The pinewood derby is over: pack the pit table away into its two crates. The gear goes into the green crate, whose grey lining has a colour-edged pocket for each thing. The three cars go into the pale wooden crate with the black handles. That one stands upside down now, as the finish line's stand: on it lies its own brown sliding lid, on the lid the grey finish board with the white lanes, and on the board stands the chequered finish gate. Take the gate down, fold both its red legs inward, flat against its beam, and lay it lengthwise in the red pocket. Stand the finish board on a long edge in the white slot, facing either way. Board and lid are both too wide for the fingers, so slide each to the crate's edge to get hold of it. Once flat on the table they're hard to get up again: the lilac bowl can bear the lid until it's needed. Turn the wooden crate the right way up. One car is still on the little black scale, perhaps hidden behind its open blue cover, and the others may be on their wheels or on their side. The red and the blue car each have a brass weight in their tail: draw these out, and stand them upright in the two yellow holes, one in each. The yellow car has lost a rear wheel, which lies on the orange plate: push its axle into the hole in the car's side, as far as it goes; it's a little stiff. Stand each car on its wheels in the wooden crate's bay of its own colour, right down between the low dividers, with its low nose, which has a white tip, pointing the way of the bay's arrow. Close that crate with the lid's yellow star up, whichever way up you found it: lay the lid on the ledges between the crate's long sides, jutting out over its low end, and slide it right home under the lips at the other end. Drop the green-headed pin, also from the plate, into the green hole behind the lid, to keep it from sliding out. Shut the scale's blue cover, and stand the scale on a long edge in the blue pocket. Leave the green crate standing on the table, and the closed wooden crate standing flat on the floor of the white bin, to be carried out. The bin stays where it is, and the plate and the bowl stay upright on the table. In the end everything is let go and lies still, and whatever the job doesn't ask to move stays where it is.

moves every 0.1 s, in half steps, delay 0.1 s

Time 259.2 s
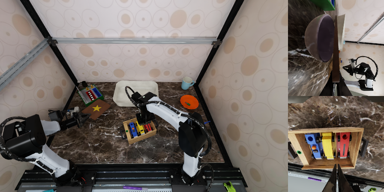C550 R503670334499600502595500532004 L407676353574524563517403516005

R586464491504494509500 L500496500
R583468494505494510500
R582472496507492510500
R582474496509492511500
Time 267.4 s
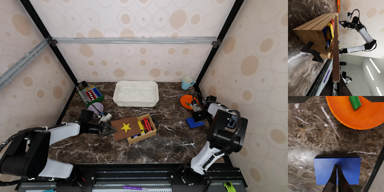C550 R593692356493596527596499527003 L459669321597525501525403499005

R502518501
R502518501
R502518501
R502488501496506501540 L505500495
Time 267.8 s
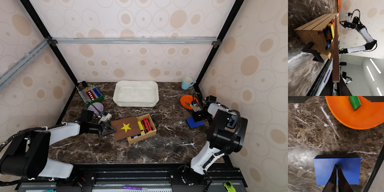C550 R593692356494596527596499526003 L459669321597526501526403499005

R502458499494512500540 L510502493
R501454498494512500540 L510502495
R504460499496522501540 L511500499
R505472495494534500540 L512500501
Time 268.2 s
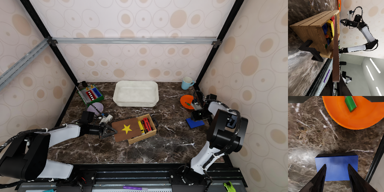C550 R593689356494597525598500522061 L460670319597526500526403499005

R508476494494544500521 L515500498
R509474496496550501505 L517500499
R513472499496552499500 L514504502495500495496
R515472500499554498500 L513508506488500492496
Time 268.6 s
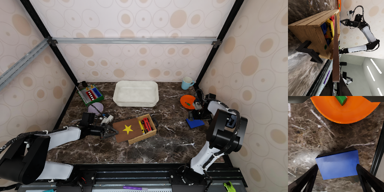C550 R593689354497598520600502503091 L462670318597526501526403499005

R514472502499554498500 L510512507482502491496
R514472502499554498500 L510514509480502488496
R514472502501556496500 L507510506486502492496
R515472504501556496500 L505508504489502495496
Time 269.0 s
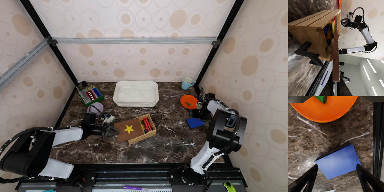C550 R594689354502598517598502478091 L463672319597523500523403505005

R514474502502556494500 L502504501495502496496
R516474502502556494500 L502504499
R516476502502556494500 L502504499
R516474501504556493500 L502504499
